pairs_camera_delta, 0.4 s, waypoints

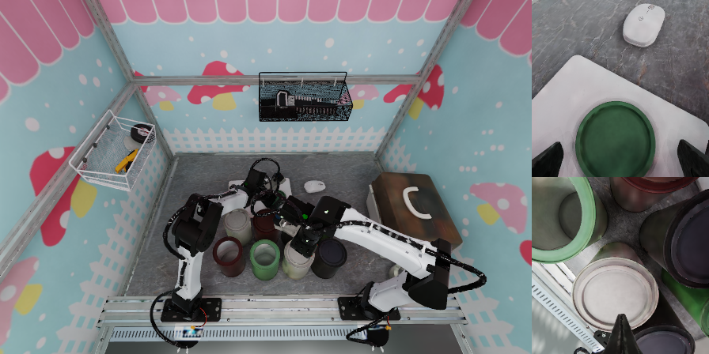R 113 222 707, -10 55 83, 54 -67 51, 0. L 45 81 986, 60 9 79, 59 62 -52, 99. Camera 878, 0 -63 -78

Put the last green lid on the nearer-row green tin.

R: position x=+3 y=+4 z=-7 rotation rx=-1.1 ry=+0.1 rz=-1.1 | L: rotation rx=-0.2 ry=+0.0 rz=+0.0 grip=+1
